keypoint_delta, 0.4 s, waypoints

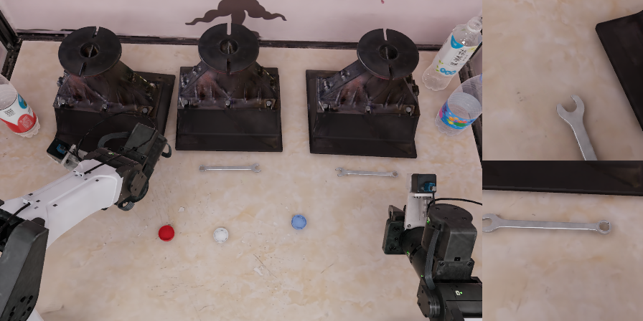R 306 760 263, 1 64 77, 100 -1 0, 26. L -291 800 351, -65 66 38, 44 -9 90, 26. Camera 873, 2 90 43, 100 -2 0

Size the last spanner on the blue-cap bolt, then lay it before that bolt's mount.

R500500500505500500496500500 L463475412623502557571502600
